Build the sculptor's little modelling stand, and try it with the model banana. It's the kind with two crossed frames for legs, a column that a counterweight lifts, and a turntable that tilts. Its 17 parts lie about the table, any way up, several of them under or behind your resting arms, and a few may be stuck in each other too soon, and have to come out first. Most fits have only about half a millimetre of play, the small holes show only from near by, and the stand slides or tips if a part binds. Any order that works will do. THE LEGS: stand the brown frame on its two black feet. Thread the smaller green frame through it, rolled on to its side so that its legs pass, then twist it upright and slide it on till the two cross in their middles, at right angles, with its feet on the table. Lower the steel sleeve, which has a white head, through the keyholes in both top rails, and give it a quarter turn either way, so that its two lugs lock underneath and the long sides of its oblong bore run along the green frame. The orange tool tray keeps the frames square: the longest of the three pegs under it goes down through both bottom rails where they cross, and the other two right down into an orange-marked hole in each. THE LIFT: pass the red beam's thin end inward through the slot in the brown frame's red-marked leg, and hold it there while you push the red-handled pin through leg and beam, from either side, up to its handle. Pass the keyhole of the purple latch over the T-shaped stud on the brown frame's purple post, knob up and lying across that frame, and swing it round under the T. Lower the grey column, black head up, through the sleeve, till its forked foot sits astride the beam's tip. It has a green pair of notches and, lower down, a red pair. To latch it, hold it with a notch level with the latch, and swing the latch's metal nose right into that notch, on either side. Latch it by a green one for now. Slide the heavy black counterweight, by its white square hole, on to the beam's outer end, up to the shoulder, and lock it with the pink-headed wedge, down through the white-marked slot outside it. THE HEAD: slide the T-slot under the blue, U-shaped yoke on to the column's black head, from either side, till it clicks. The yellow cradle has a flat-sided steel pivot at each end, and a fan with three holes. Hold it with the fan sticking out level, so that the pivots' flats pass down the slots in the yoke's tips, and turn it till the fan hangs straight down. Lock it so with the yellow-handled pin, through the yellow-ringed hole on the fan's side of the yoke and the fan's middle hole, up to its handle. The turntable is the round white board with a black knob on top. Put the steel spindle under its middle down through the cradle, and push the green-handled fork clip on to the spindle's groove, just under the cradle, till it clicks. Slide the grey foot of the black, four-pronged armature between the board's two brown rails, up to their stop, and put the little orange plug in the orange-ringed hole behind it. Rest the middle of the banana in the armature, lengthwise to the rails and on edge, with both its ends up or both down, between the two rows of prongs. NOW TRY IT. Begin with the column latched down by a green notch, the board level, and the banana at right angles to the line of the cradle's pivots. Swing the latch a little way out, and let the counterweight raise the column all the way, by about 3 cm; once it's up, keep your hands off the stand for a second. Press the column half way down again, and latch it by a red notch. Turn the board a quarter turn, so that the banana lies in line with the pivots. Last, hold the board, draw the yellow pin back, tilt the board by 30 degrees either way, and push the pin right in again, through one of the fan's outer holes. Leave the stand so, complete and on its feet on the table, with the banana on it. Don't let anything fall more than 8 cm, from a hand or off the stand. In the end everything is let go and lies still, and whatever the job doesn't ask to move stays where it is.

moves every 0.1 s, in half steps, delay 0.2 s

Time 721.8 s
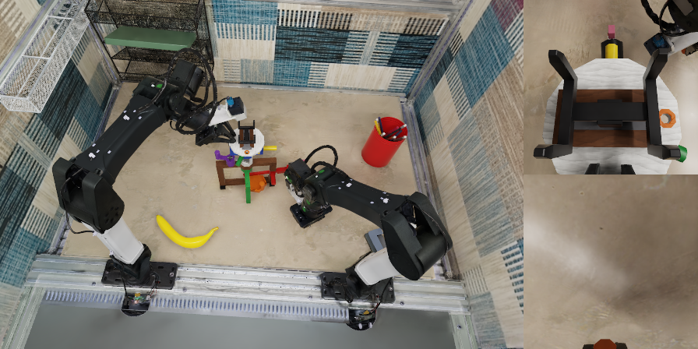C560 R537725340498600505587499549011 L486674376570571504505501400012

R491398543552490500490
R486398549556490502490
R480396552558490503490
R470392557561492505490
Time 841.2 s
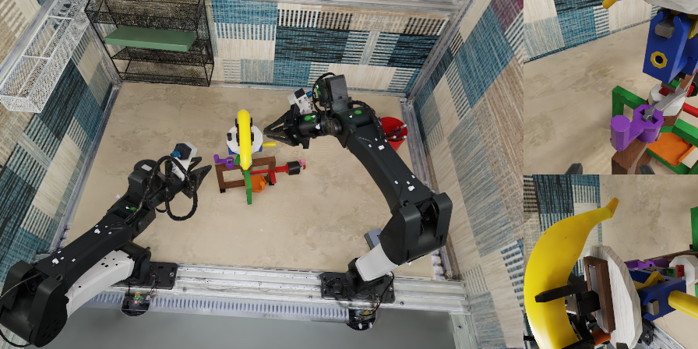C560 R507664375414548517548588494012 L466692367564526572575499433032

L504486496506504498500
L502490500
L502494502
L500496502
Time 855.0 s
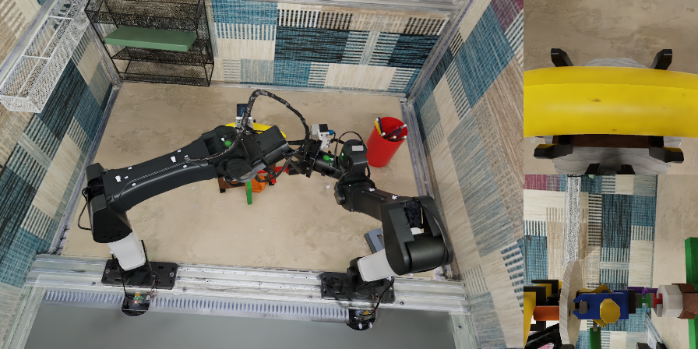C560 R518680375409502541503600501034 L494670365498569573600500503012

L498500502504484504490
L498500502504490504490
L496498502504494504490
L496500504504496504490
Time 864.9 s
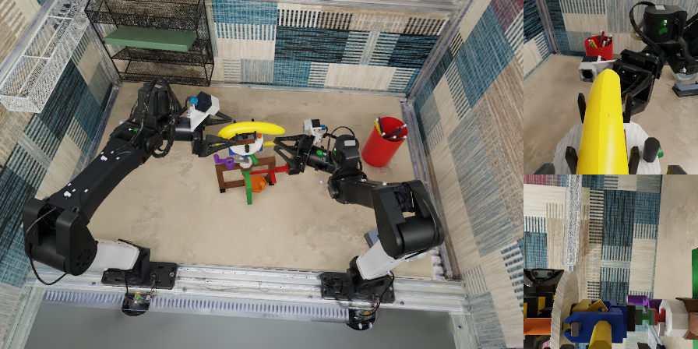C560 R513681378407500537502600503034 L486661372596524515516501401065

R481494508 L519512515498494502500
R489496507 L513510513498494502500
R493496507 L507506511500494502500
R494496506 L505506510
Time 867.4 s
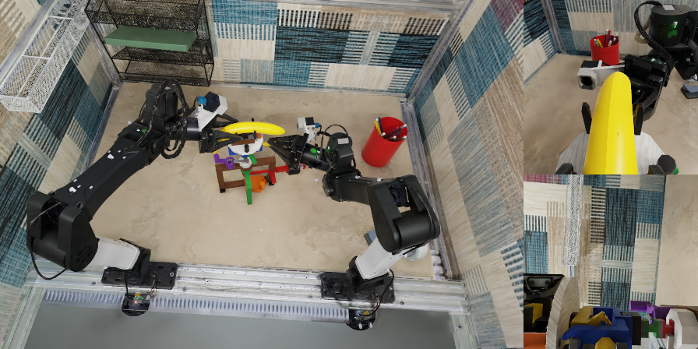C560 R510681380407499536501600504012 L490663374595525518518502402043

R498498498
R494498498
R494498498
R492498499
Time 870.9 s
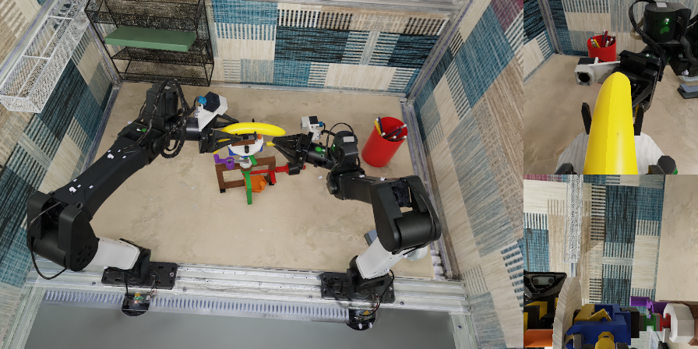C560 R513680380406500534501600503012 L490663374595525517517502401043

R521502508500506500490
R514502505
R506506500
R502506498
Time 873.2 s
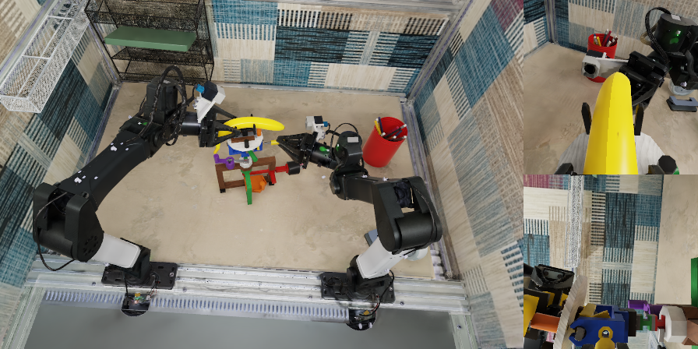C560 R516680381407500537501600503012 L489663378596524515520480404043

L494506506465502495490
L494506506465502493490
L494506506465502493490
L495506508465502493490
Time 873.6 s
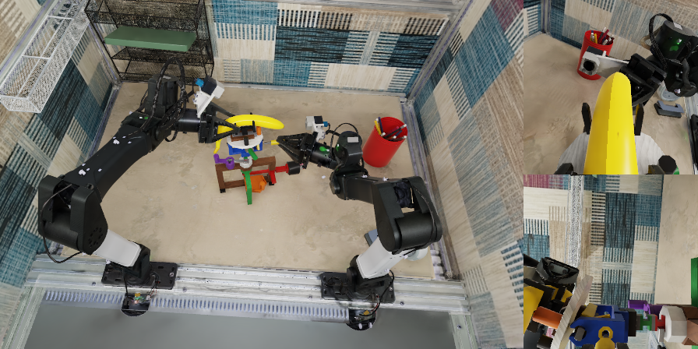C560 R516680381407500537501600503012 L489664379596524512520466408043

L496504504474502496490
L498502500482502497490
L498500498488502499490
L498500498492502499490
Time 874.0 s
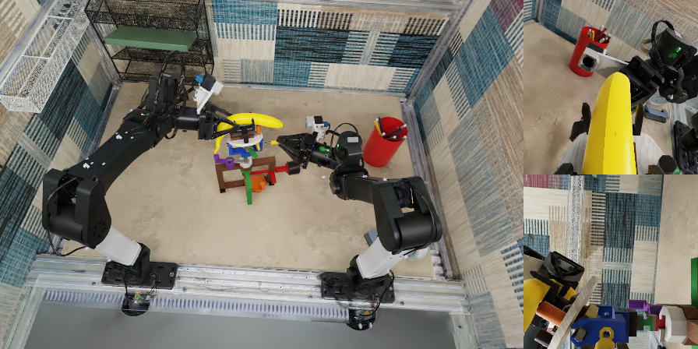C560 R516680381407500537501600503012 L489665381597523509519454413043

L498500498492502499490
L498500496494502498490
L498500498494502498490
hold
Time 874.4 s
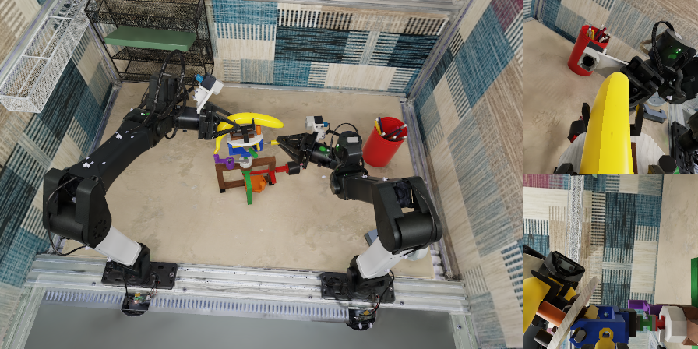C560 R516680381407500537501600503012 L489665381597523509519452414043

hold
hold
hold
hold
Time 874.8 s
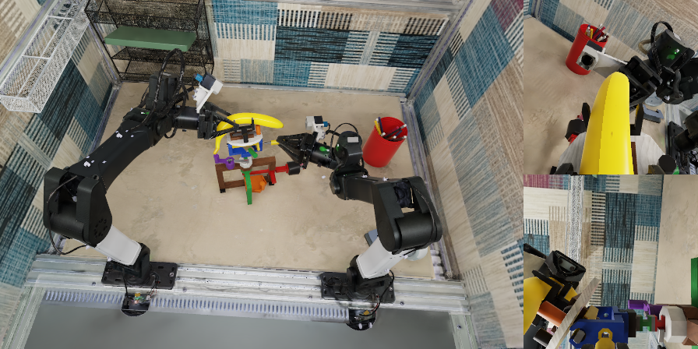C560 R516680381407500537501600503012 L488665381597522508518450415043

R498500500502496502490
R498498500502492502490
R496500500502488502490
R494504502502486502490
R496504506500488500490
R497498508502492500490
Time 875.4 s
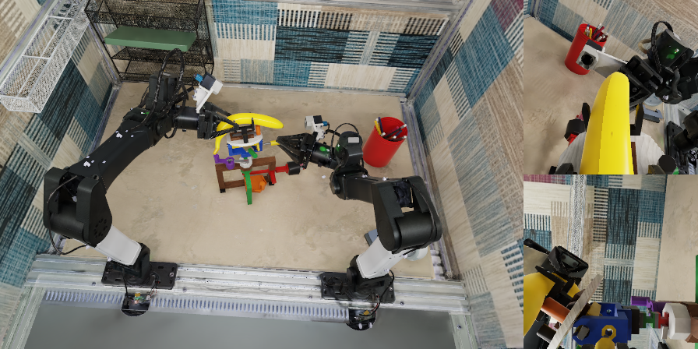C560 R516680380406498534500600504012 L488665381597522507518450415043

R499494508
R499498508
R499500508
R501502508
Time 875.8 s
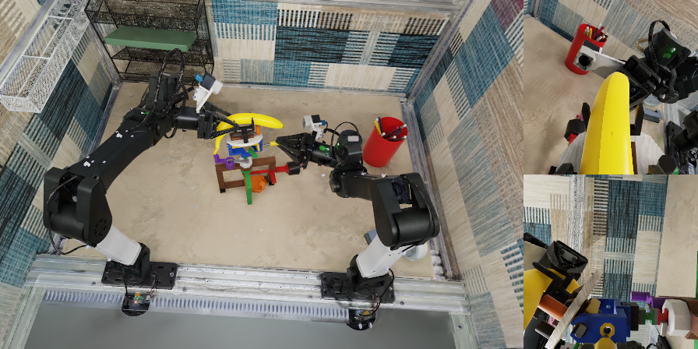C560 R515680380405498531499600504012 L488665381597522507518450415043

R500504506
R500502504
hold
hold
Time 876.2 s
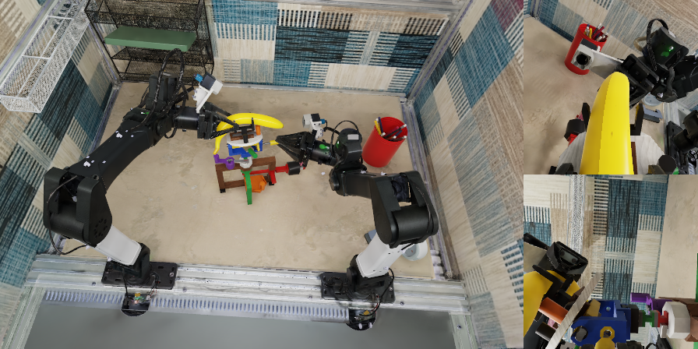C560 R515680381405498530499600504012 L488665381597522507518450415043

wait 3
R500502500
R498504500
R496504498498502500490
R494504498
R490504497
R488504495
R484504495
R479504494
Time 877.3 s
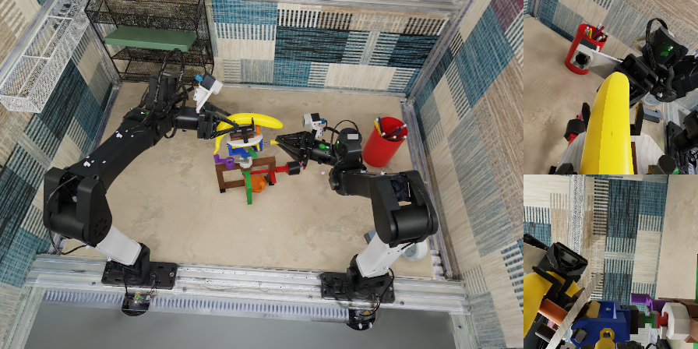C560 R515680381405498530499600504012 L488665381597522507518450415043

R484504495
R490504497
R494502498
R494502496
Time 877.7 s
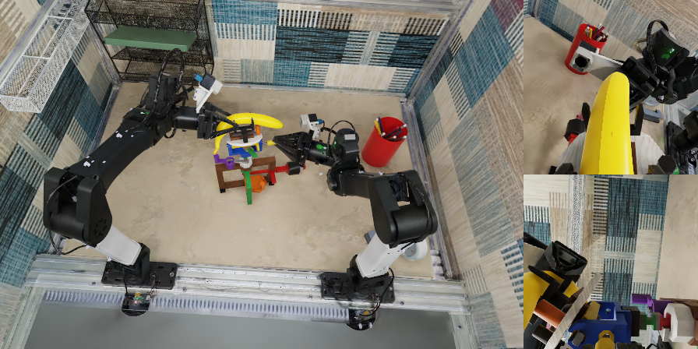C560 R513680381405498530499600504012 L488665381597522507518450415043

R494502498
hold
hold
hold
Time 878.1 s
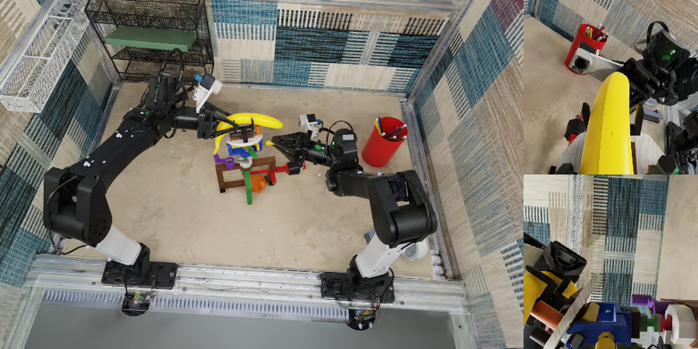C560 R512680381405498530499600504012 L488665381597522507518450415043

hold
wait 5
R496500498
R492500499
R488500497
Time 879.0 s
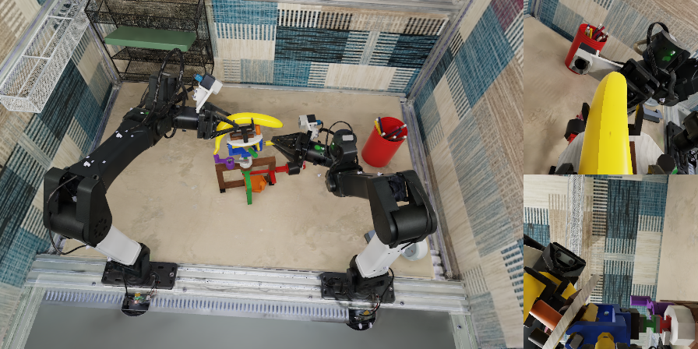C560 R512681381405498531499600504012 L488665381597522507518450415043

R486500497
R486500497498498500490
R486500497
R486500497
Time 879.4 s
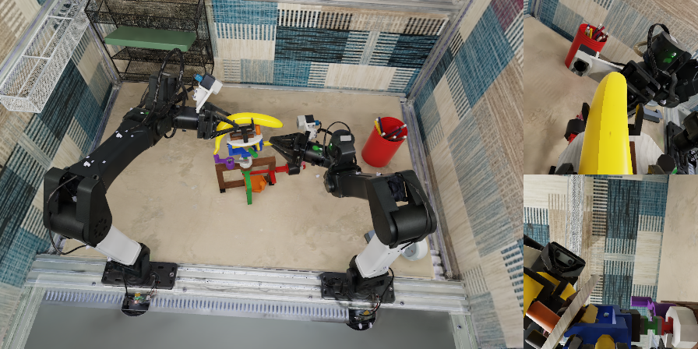C560 R511681380405498531499600504012 L488665381597522507518450415043

R488500497
R490500497
R494500498
R496500498
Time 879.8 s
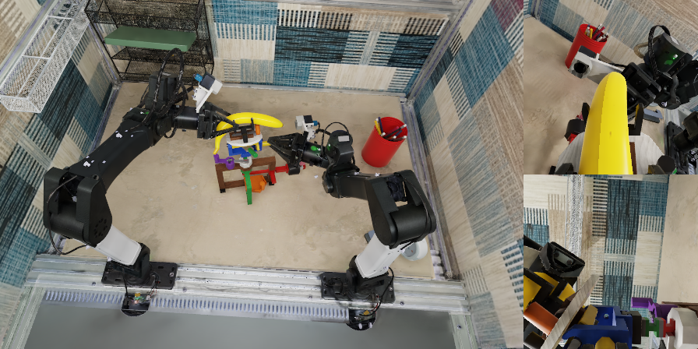C560 R510681380405498532499600504012 L488665381597522508518450415043

R496500498
R496500498
R496500498
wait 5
R500500502500500500521 L498500500500500500521
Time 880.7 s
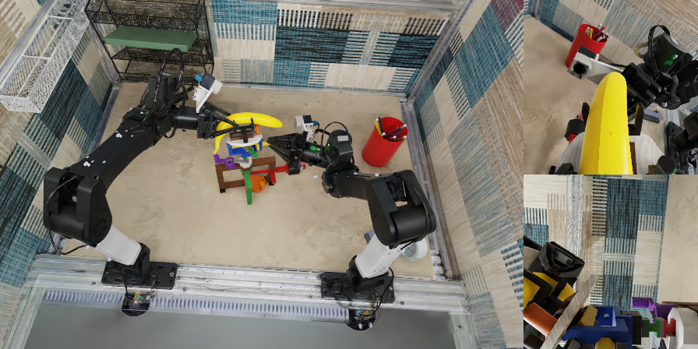C560 R509681380405498531499600503012 L488665381597522508518450415043

R502500502500500500521 L498500500500500500521
R502500502500500500517 L498500500500500500519
R502498502
R502496502
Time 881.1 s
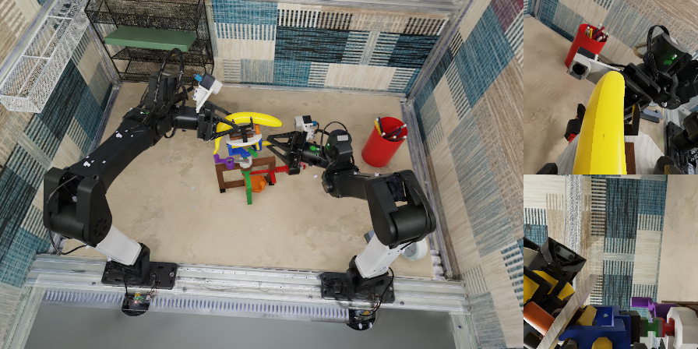C560 R509681380405499531500600502032 L488665381597522507518450416062

R504494502
R504494502
R504496502
R504496502
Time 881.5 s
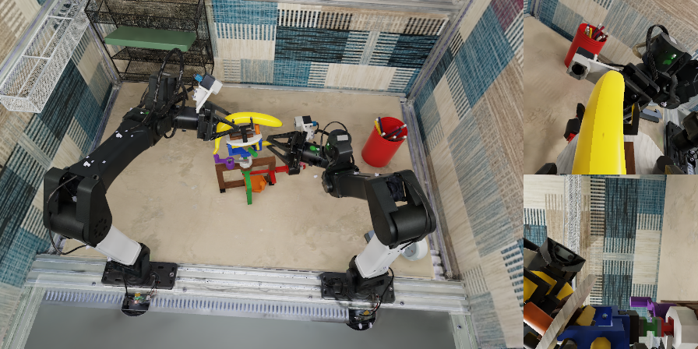C560 R509681380405499531500600502032 L488665381597522507518449416063

R504496502
R502496502
R502496502
hold
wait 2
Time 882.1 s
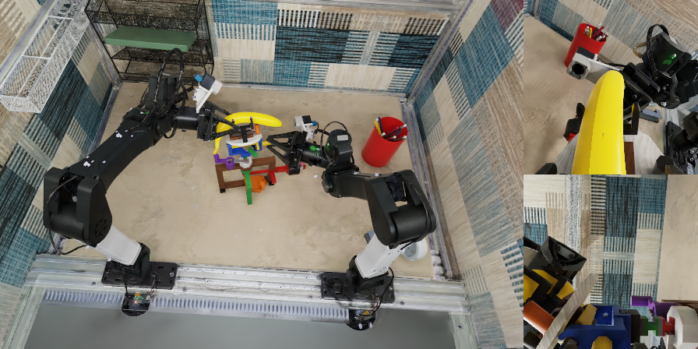C560 R509681380405499531500600502032 L488665381597522507518449416063

hold
hold
hold
R514502497 L482496499
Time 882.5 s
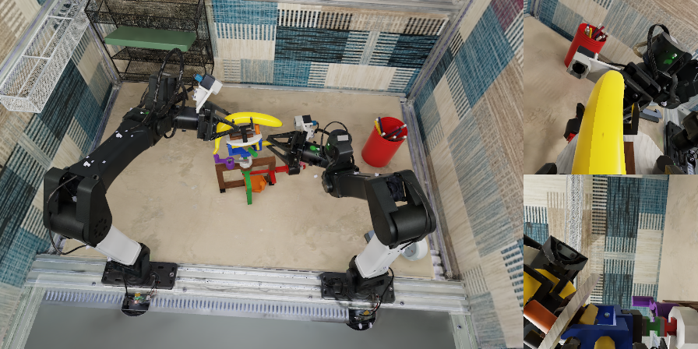C560 R509681380405499531499600503032 L488665381597522507518449416063

R528502494 L466492499
R545504488 L450488496
R550506478 L449480490
R542504473 L459480485
R532496469 L469482482
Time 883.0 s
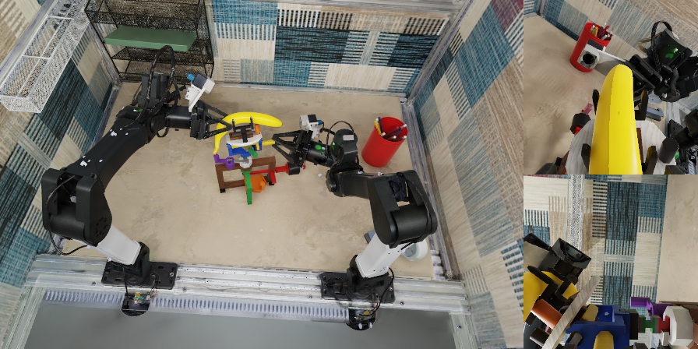C560 R514681381405499532500600503032 L482665382597523509520449416063

R526494472 L474488482
R524496472 L479490484
R520498476 L481492487
R518500476 L485492489
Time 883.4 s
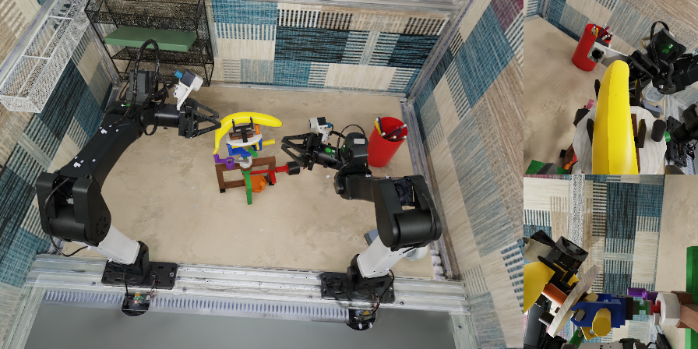C560 R520681379405498532499600503032 L477663381597522509519450416063

R516500479 L485492489
R518500478 L485494491
R517500481 L487496493
R511500481 L494500494
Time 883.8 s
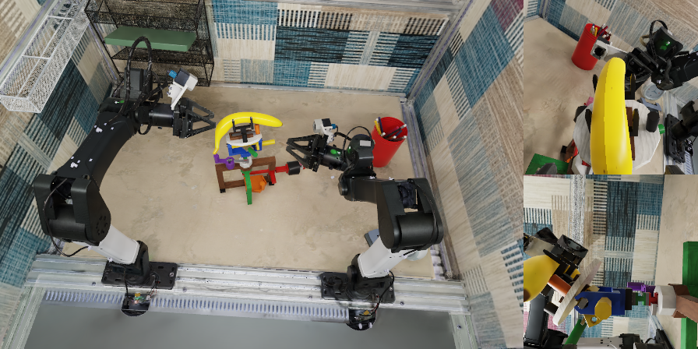C560 R523681378405498532499600503032 L474662380597522509519451415063

R505500484 L498502496494504498500
R501500484 L500504496494502498500
R501500486
R501500486 L500508500
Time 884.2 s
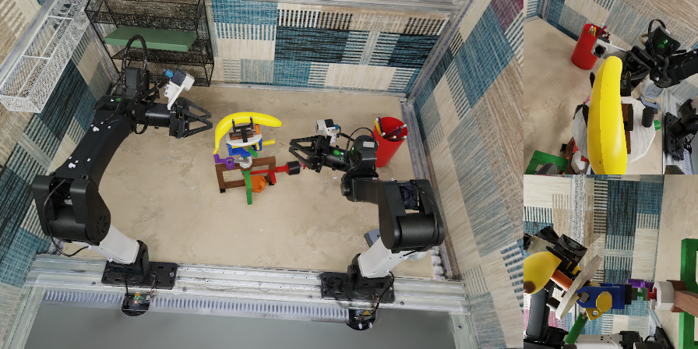C560 R524681377405498531499600503032 L472661380597522508518451415063

R501500486 L500508500
R501500490 L500508502
R500500496 L500508502
L500508502
